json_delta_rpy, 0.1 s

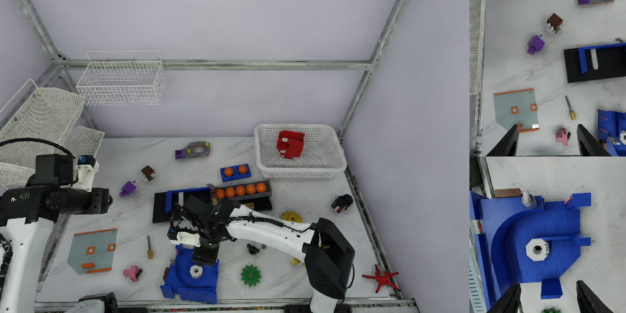R 155 43 113, -7 30 -95, 98 -16 -13, 56. L 251 323 267, 51 0 -86, 0 -100 0, 58. Camera -120 -41 891, 65 -2 -76, -2 -100 1

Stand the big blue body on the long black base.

{"right": {"position": {"x": -1.1, "y": 1.1, "z": -2.4}, "rotation": {"roll": 0.0, "pitch": -0.2, "yaw": 0.1}}, "left": {"grip": 0.61}}
